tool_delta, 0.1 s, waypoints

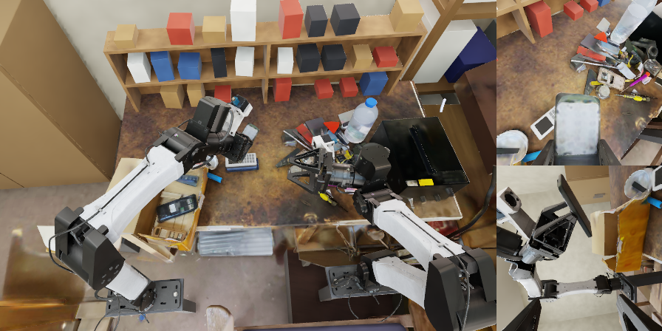R 106 665 345, -98 5 17, 4 99 -10, 74. L -21 670 435, 50 71 50, 78 -13 -61, 43. Camera 914, -1 88 47, 100 1 0

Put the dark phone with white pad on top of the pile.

R501499500501501500499 L482476529491470541489
